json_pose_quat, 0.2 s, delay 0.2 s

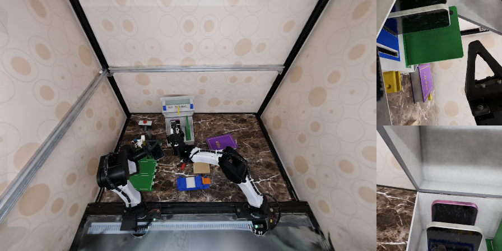R 427 149 192, 96 22 -15, 22 -97 0, 0. L 338 247 143, 58 -81 -4, -11 -13 98, 95. Camera -130 60 887, 64 -1 -76, -1 -100 0
{"right": {"position": [0.427, 0.149, 0.192], "rotation": [0.073, -0.753, -0.085, -0.648], "gripper": 0.000}, "left": {"position": [0.338, 0.247, 0.143], "rotation": [0.639, 0.703, 0.162, 0.268], "gripper": 0.095}}

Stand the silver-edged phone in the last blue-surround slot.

{"right": {"position": [0.359, 0.152, 0.242], "rotation": [0.187, -0.750, -0.139, -0.619], "gripper": 0.042}, "left": {"rotation": [0.639, 0.702, 0.162, 0.268]}}
